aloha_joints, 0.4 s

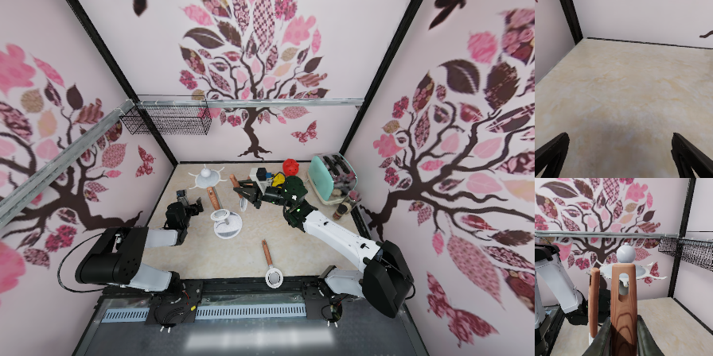R joints 37 77 54 34 -41 4, 264 31 369, 21 97 13, 98 -21 5, 22. L joints -1 91 21 48 -9 -3, 387 335 84, 91 17 -37, 18 -98 -2, 95. Camera -58 -59 799, 64 -2 -77, -2 -100 0
[-0.022, 1.589, 0.364, 0.844, -0.165, -0.060, 1.00, 0.650, 1.351, 0.944, 0.594, -0.707, 0.070, 0.24]

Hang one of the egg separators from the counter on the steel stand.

[-0.022, 1.589, 0.364, 0.844, -0.165, -0.060, 1.00, 0.673, 1.396, 0.964, 0.596, -0.674, 0.076, 0.00]
